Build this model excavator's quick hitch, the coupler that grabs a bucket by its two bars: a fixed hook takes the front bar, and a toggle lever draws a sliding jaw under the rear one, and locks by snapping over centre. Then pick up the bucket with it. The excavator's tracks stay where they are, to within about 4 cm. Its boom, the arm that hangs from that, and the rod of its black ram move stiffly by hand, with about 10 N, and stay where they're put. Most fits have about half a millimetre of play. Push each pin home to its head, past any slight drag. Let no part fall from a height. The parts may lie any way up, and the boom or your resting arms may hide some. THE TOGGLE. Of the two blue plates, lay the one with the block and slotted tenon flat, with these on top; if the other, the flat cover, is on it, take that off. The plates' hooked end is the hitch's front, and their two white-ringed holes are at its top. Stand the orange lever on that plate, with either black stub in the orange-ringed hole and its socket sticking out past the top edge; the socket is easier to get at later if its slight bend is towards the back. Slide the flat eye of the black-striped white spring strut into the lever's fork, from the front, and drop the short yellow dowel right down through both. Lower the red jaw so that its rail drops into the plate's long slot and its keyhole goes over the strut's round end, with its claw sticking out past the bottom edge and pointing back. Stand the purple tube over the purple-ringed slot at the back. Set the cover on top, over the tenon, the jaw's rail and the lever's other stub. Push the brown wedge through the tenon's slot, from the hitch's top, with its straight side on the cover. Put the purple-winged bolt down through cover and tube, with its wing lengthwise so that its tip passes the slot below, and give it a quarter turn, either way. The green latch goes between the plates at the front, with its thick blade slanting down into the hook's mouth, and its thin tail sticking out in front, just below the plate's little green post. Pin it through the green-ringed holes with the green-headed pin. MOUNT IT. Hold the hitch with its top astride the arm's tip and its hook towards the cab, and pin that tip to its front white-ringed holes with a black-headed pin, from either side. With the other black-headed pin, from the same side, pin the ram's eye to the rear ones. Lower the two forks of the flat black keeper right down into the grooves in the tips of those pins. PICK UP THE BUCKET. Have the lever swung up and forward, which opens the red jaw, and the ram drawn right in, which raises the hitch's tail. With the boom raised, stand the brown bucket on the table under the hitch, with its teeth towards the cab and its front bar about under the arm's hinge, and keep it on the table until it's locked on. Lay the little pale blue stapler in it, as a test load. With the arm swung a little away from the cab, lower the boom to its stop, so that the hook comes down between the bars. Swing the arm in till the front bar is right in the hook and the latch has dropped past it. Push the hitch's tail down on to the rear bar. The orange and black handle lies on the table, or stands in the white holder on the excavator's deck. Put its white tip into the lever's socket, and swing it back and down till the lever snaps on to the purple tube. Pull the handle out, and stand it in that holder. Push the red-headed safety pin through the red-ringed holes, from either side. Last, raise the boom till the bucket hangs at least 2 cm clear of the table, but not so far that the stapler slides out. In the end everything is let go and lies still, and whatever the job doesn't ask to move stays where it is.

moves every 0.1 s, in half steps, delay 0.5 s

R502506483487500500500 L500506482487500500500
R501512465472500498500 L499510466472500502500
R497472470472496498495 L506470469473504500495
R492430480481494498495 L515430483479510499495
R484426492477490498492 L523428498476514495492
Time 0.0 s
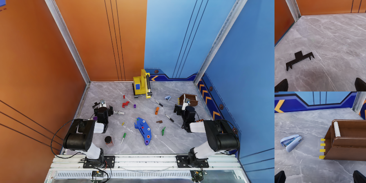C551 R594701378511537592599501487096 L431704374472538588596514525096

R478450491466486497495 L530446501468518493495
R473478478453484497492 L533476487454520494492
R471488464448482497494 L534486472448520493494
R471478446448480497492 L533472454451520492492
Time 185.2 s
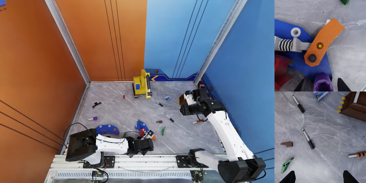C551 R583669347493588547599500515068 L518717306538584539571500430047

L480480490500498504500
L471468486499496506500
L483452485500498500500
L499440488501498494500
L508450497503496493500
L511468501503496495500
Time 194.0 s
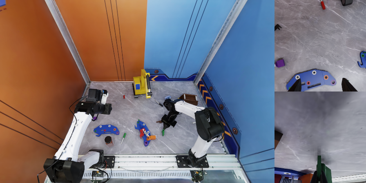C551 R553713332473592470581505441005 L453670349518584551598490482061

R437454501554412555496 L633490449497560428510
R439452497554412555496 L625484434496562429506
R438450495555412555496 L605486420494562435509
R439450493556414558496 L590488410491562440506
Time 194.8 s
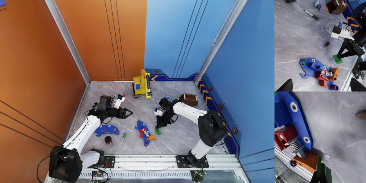C551 R538706329456586474584549523005 L490676343581551529559438448084

R450426503568428566496 L516500468493518488500
R450424503570430567496 L511504472491514491500
R453420500574430569496 L509506478492512494500
R455418496576432568496 L506508478492512494500
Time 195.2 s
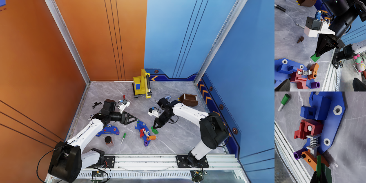C551 R531701327447580474554556562005 L499676333594533509532426441090

R458416495578434569496 L506510478491510496500
R461412494581436568496 L506510478491510496500
R464414492579440567496 L506508483493508497500
R469416490578444564496 L503504488496506498500
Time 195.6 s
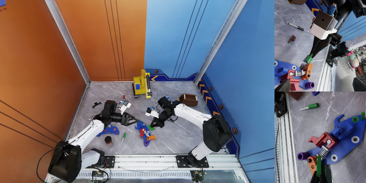C551 R526695328435572476516544588005 L501675331596529504525424439090

R475422488567452554496 L503500495
R479428488559460548496 L501500498
R485440490544472539496
R486448491532480531496
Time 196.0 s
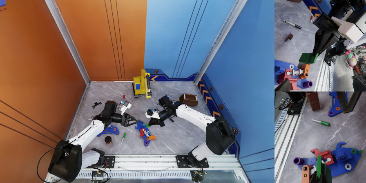C551 R521687327424560476480513597005 L502675329596527501522423441090

R490458493523486522496
R492464494516490517496
R494466495513492515496
R494466495511494514496
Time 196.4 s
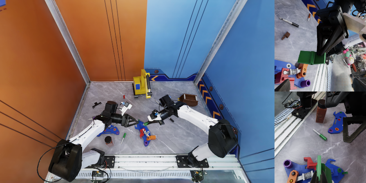C551 R519681326418551474460482590005 L502676328596526498520422441090

R494470495507496512496
R495480497505498509496
R496490500
hold
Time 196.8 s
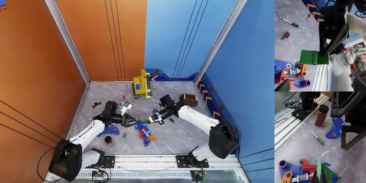C551 R518679326416548474457473586005 L502676328596526498520422441090

hold
R500504500
hold
R502504501
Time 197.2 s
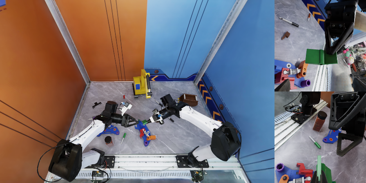C551 R517675325414544474457466584005 L502676328596526498520422441090

R502504501
R502504501
R502504501
R502504501
R502504501
R502504501 L510490511504496495500
R502504501 L521482521507492490500
L533494514504492491500
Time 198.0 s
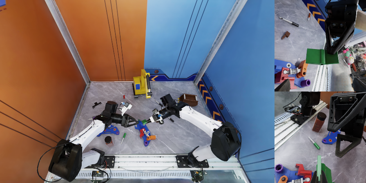C551 R517674325414543474457465584005 L502676328596527498520422441090

L539512503497494492500
L537520498495494496500
L531516504495492496500
L529506509500492496500
L528504511502492496500
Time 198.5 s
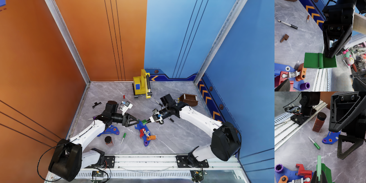C551 R517675325414543474457466584005 L503675328597525499519423440090

L523506507501494498500
L519508502498496499500
L510506503
L503504504
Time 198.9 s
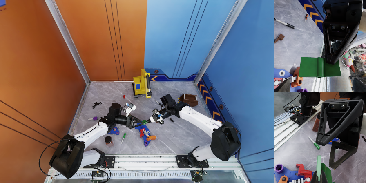C551 R517675325414543474457466584005 L510677327597523498517421441090

L499502506
L497502505
L498502504
L498502504
